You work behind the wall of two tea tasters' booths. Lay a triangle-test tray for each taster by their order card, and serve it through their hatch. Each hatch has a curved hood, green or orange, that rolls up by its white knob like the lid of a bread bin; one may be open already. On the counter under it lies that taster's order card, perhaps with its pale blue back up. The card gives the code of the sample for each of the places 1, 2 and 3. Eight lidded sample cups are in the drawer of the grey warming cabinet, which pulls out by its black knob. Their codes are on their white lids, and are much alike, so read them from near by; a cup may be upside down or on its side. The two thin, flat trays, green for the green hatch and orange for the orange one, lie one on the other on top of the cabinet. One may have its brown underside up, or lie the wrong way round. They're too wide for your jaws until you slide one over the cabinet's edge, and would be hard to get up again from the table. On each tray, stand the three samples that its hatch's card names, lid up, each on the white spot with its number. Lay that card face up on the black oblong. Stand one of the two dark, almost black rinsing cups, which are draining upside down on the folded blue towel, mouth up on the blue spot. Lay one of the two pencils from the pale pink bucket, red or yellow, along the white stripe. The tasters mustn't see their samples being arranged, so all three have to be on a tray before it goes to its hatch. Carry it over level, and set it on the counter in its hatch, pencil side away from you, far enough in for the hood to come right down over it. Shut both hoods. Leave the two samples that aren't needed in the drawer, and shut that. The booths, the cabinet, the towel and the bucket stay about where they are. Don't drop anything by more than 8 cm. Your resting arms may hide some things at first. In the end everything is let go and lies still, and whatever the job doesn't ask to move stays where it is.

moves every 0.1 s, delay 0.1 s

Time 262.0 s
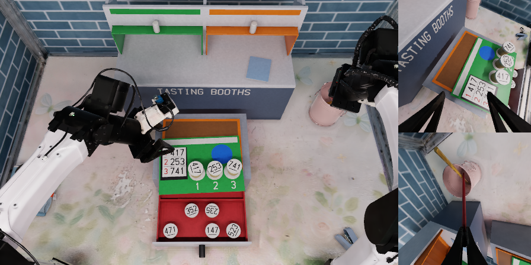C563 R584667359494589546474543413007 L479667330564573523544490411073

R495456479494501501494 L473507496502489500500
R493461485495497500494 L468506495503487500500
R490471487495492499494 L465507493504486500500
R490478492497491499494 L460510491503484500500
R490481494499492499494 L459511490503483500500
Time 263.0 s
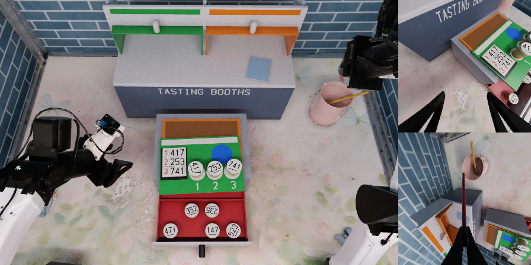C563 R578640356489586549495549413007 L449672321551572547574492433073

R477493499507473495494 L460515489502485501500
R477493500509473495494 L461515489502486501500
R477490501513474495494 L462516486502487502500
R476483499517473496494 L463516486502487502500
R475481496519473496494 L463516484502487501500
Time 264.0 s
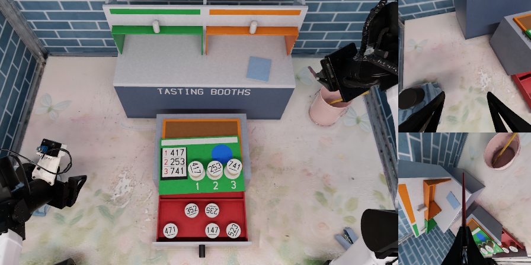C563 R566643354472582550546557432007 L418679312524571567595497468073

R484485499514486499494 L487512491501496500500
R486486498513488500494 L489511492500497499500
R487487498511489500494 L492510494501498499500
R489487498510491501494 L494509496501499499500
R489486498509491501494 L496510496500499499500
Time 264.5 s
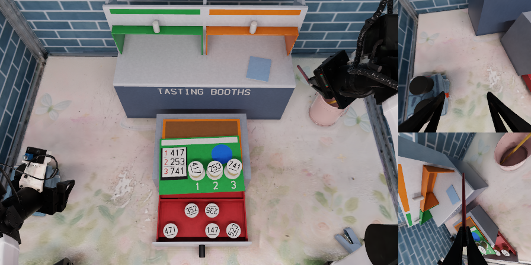C563 R562645353467579551556560443007 L410681309517570569597498477073

R490487497509492501494 L495508496
R490486497508493501494 L496507497501500500500
R491488496507495502494 L497508497501500499500
R492489495506496502494 L500509497500500499500
R493489495505497502494 L501508498
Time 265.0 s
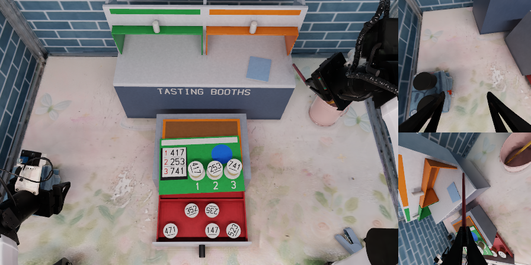C563 R561646352465578552560561448007 L407682308515570569598499481073

R493487496505497502494 L502506499
R494488497504497502494 L501506500
R494488497504497502494 L502506500
R494488497504497502494 L501506500
R494488497504498502494 L501505500
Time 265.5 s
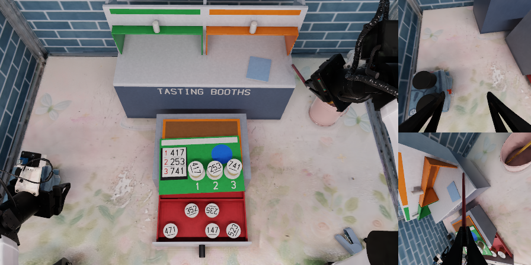C563 R560646352465578552560561449007 L407683308515571569598498481073

R495488498504498502494 L500502501
R496489498504499501494
R498493500503499501494
R499497502
R500501502
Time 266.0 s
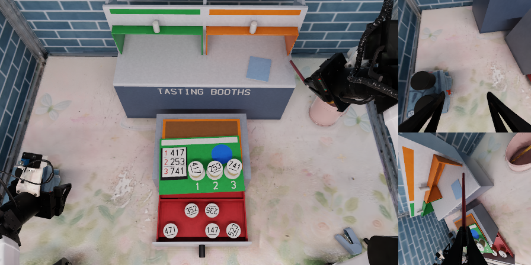C563 R559642351462575554560564452007 L408683308515570570598498480073

R501502502
R501502501
R501503501
R501503501
R501503501
R501503500
R501503500
R501503500
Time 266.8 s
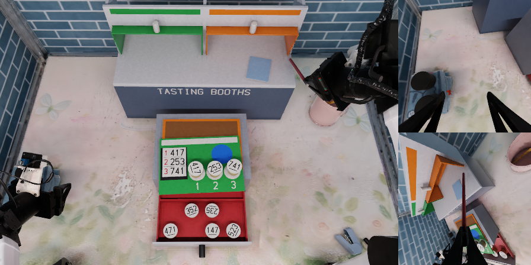C563 R559642351462575554560565453007 L408683308515570570598498480073

hold
hold
R498501501502497499494 L495501498500498500500
R495500502505494499494 L490502497501497500500
R492499502507491498494 L487502496501496501500
R491495502510489498494 L487502497502496501500
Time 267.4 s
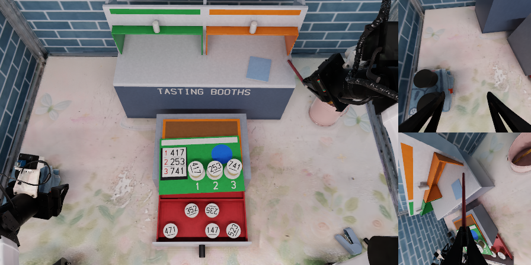C563 R558644351461575554562564455007 L405684307513570570599498483073

R487494499514485497494 L479503495502493502500
R482495496516481497494 L470505492502490502500
R479498493518478497494 L462506490502487503500
R477499493519476497494 L460507489502487503500
R482495495515482498494 L473504494502492503500
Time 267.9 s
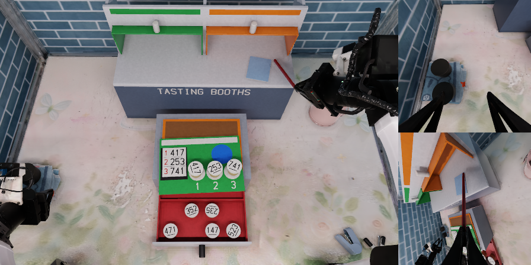C563 R554648350454570554571566475007 L393687303501570572600499499073

R482495496515482498494 L473504493502492503500
R481497494516481497494 L470504492502490503500
R484499493513484498494 L473503493502491503500
R483496494515482498494 L484502497501495502500
R482491497518480498494 L494499501
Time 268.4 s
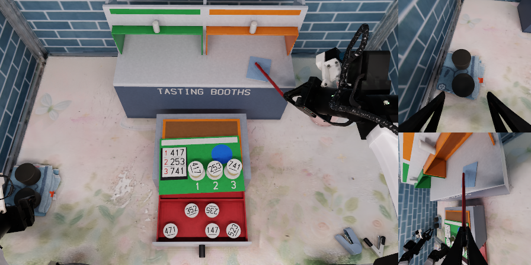C563 R548652348445566552576564499007 L382690299490570571599499514073

R479493495520477497494 L496499500
R477496493520476497494 L497500500
R477498491520475497494
R477499490520475497494
R477500490520475497494
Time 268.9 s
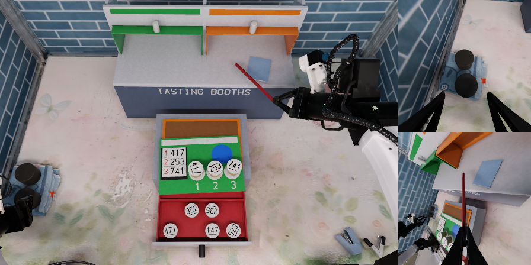C563 R542655347435560548576558530007 L381690299489569571599501515073

R477501489519474497494
R477504489518474497494
R477508489517474497494
R477514489516475497494
R478518489514475497494
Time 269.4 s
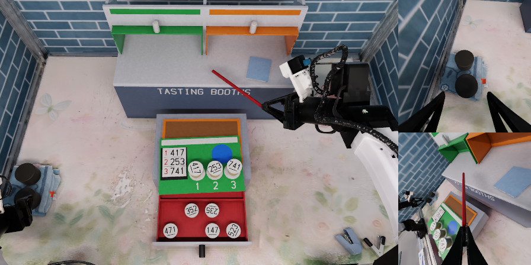C563 R535657343426554540565543563007 L380690299489569572599501515073

R479517489514475497494
R479515489514474498494
R479515487514474498494
R479514486513474497494
R479511486513475497494
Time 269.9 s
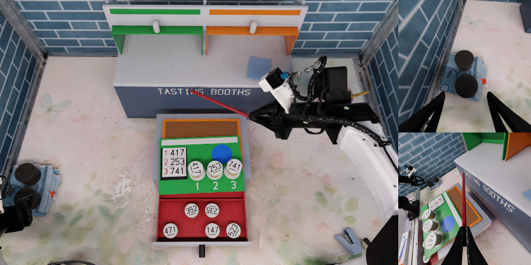C563 R528664340419553526545526585007 L381690299489569572599501515073

R479509486513475498494
R479509486513475498494
R481510487511476498494
R485508489507481499494
R487506489505484500494
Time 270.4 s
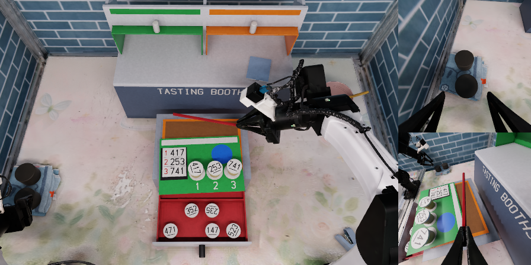C563 R521670338417555513519507598007 L381690299489569572599501515073

R489504489503486500494
R489503490502487500494
R489503491502488500494
R490504490500490501494
R490504492499492501494
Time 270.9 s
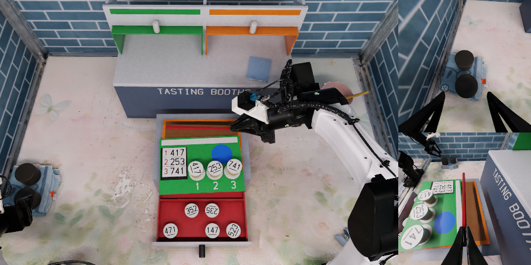C563 R517672337418556506504496600007 L381690299489569572599501515073

R490503494498493501494
R492501495497495501494
R494499495495496501494
R496499494494498501494
R497499494494498501494
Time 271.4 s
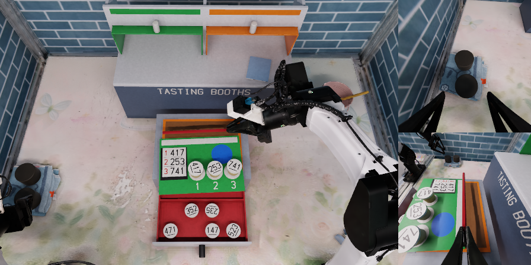C563 R515673336418557503498491600007 L381690299489569572599501515073

R497500493494499501494
R497500494494499501494
R497499495494499502494
R498499496495499501494
R499499497497500501494
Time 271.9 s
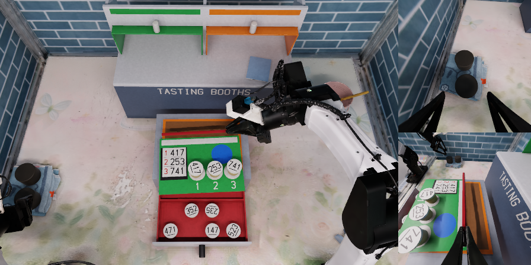C563 R515674335417556500497495600007 L381690299489569572599501515073

R499499498
hold
hold
hold
hold
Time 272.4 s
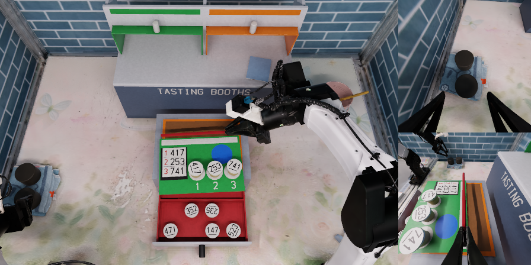C563 R514673335417556499496497600007 L381690299489569572599501515073

R501503501 L498502503500499500500
R501506501502500500494 L495504506501498501500
R501514501 L493510511501498502500
R502520501 L491514514501498503500
R502516501 L490510511501497503500
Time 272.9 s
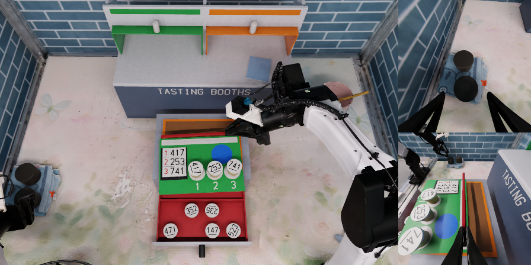C563 R514675334417556499497497600007 L381693301490568572599500514073

R502516503 L490509507501497503500
R501517503 L491508505501497503500
R502517503 L494509504500498502500
R502515502 L495509503
R502512502 L494507502499498503500
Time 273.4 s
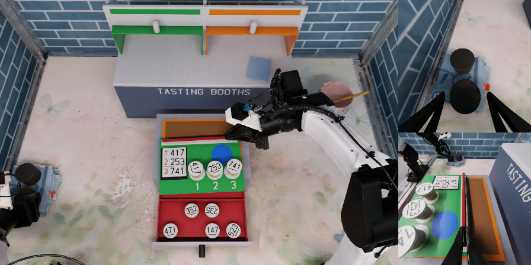C563 R514680334417556499497497600007 L380698303490568573599500514073

R502510501500500499494 L494507502499498502500
R502509501 L495507501499498502500
R502509501 L496506500
R502509501 L498506499498498500500
R502509501 L498504499
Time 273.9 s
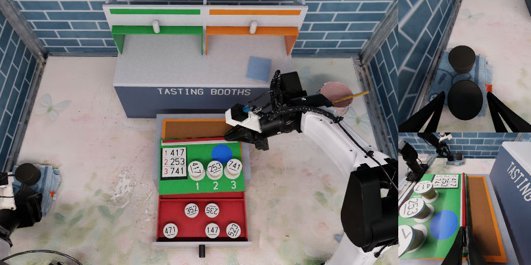C563 R514681334417556499497497600007 L380701304490568573599500513073

R502509501 L497503499
R502509501 L496501499
R502507501 L496500500
R502506501 L496500500
R502505500 L496500499
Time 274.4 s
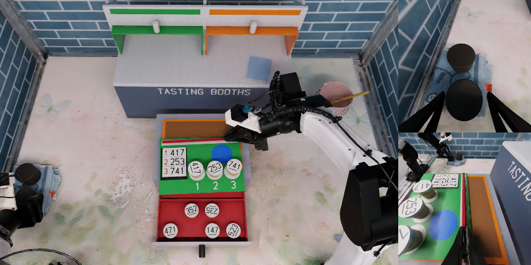C563 R514682334417555499496497600007 L381702303491569572599499513073

R502505500 L496500500
R502505500 L497499500
R502504500 L498499500
R502504500 L499498501
R502504500 L499498501
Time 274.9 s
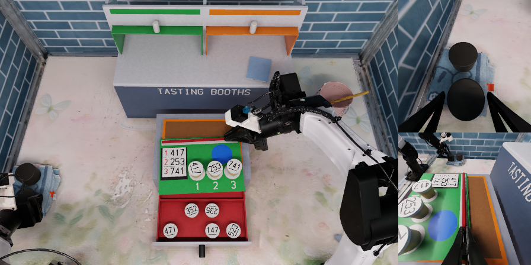C563 R514682334416555499496496600007 L380703303489570571599500515073

R502504500 L499498501
R502503500 L499498501
R501503500 L499498501
R501503500 L499498501
R501502500 L499498501
R501502500 L499498501
R501502499 L499498501
R501502499 L499498501
R501502500
R501502500
R501502500
R501502499
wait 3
R501501500499500499514 L500500500501500500495
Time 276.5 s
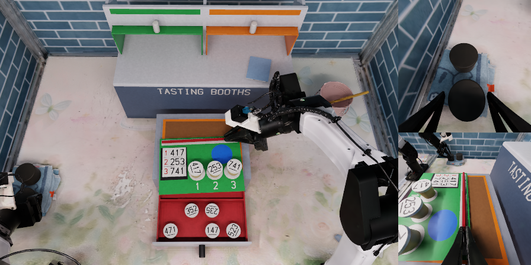C563 R514682334416555499496496600007 L380702303489569571599500515073

R501501500499500499509 L500500500501500500495
R500499500499500501506 L500500500501500500490
R499500498 L501501499500500500490
L502501499500500500490
L502501499500500500490
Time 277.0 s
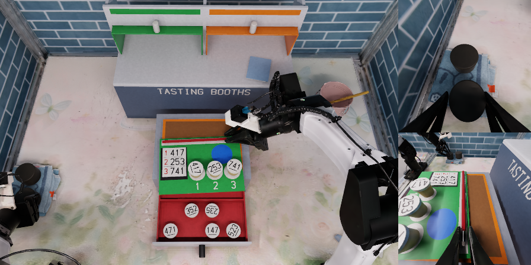C563 R514683334417556499496496600015 L379702304488569572599501515059

L502502499500500499490
L502503499500500499490
L502503499500500499495
L502503499500500499495
R499498498 L502502499500500499495
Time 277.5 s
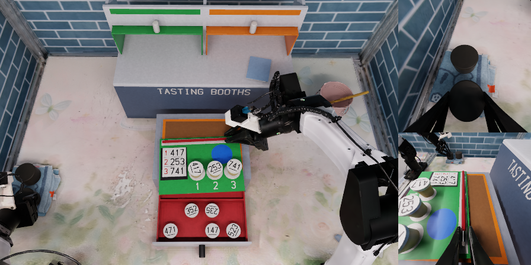C563 R514683334417556499496496600015 L379701304488569572599501515055

R500497498 L502502499500500499505
R500491496498499501500 L505498498498500497500
R500486494496499500500 L508495496497500495500
R496479497500502503500 L514485495497500492500
R491472502505505507500 L518476495498500489500
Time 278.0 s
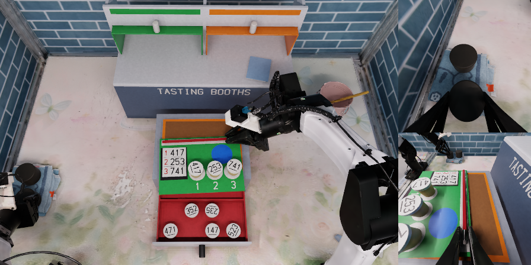C563 R515683334418558498497498600015 L380701303489569571599500515055

R484461502510510513500 L524468501503501486500
R478450501515514518500 L530466506507501483500
R472439495518516522500 L538470508509501479500
R469428494522516525500 L542472509510502477500
R475429503521511523500 L530479506507501483500
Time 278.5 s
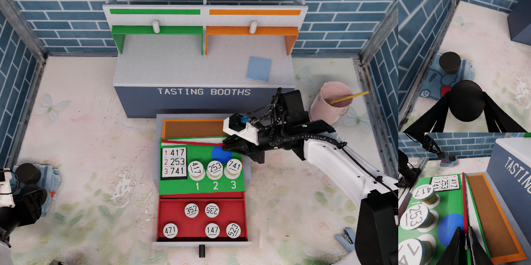C563 R512682328417554513513497599015 L389691304500566575598484514055

R477426501522511524500 L530479506507501482500
R478428493522512524500 L533478507507501481500
R479433476521513524500 L539474508508503479500
R477429469523513525500 L541474507507504478500
R484431484521509523500 L529482504504502483500
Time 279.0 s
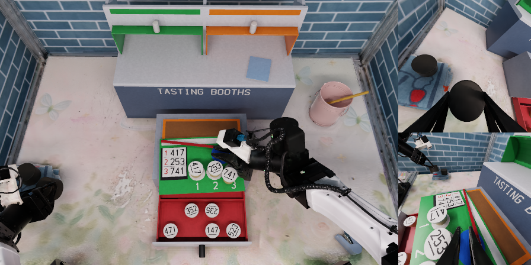C563 R505674321415540535532487594015 L401684306515557581592462509055

R489437494518507520500 L520488502502501487500
R490438491518509521500 L523486503502502486500
R487439475519510522500 L533483504502504482500
R487440472519507521500 L530485503502505484500
R487433474520508524500 L531485502501505483500
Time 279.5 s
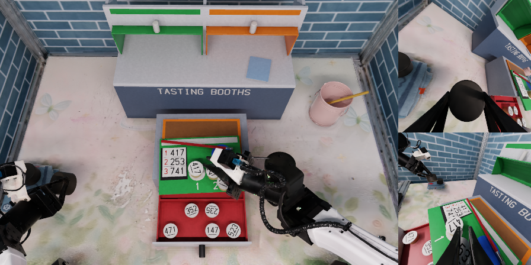C563 R500670312417528549545481587015 L412680307529550582584446503055

R488431476520511526500 L533485502500506481500
R489436475518509525500 L531487502500506483500
R494437483516506523500 L531485504499505481500
R500437494514506522500 L530483506498504479500
R501442495512502520500 L534479508497506477500
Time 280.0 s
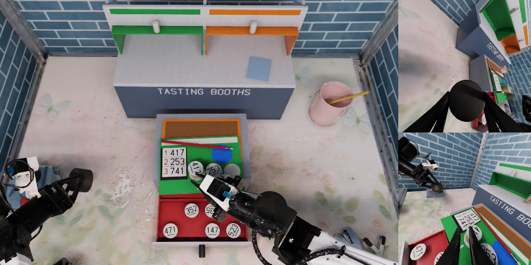C563 R495665304421515560555475579015 L424675308545543579571430497055

R498448490510498518500 L535477508497506476500
R498452489509496516500 L536476509496508476500
R497453489509495516500 L537475508495509477500
R497453489509494516500 L537474508494510478500
R497454489508494515500 L537474508493510479500
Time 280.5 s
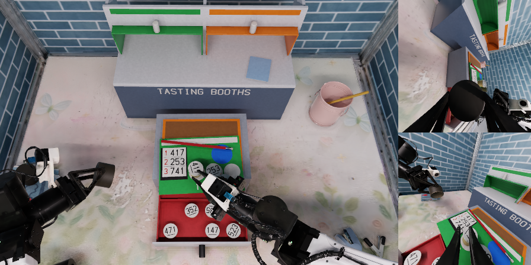C563 R495663304424511564560475576015 L440670309566533568548412496055

R496454489508494515500 L537473508492511480500
R496454488508494515500 L537472508492512481500
R496457490508494514500 L536471508491513482500
R497465493507496511500 L536467508491513483500
R497472495505496509500 L531467508494511486500
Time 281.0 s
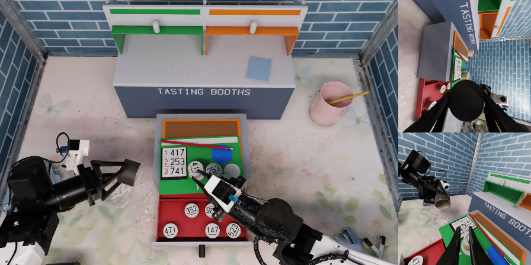C563 R495658303422505563560476576015 L456668310584526548525403508055

R497474496505497508500 L526469507496510489500
R498476496504497508500 L521472506498508491500
R498480498503498506500 L520474507498508492500
R499487499502499504500 L521476506497509492500
R499494500 L521477506497509493500
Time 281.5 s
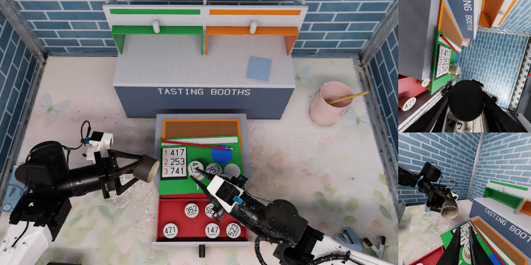C563 R494652302420497560559477577015 L467664311592520533514403520055

L521476506497509493500
R500502500 L520476506497509493500
R500503500 L520477506497508493500
R500503500 L518479506498508493500
R500503501 L515480506499506495500
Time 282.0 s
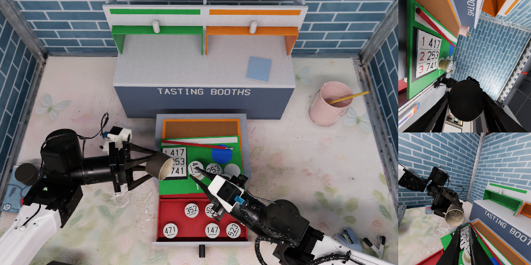C563 R494650301420495560559477577015 L475661311597516519509405530055

R500503501 L512480506500505495500
R500503500 L511480506501504496500
R500503500 L511482505502504496500
R500503500 L511484506501504496500
R500503500 L509485506502503497500
